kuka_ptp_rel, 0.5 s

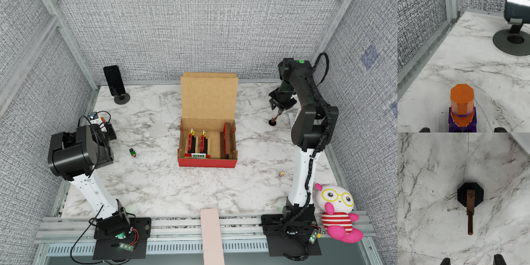R joints -3 132 127 -83 1 51, 455 -331 110, 4 -3 -100, -81 -58 -2, 30. L joints 20 111 35 56 2 1, 432 456 52, 89 29 -35, 31 -95 0, 48. Camera -144 30 856, 55 -1 -84, -2 -100 0

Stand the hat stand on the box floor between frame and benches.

R: PTP_REL {A1 0.13, A2 0.16, A3 -0.05, A4 0.03, A5 0.25, A6 0.18}
R: GRIP(30.5)
L: GRIP(48.5)
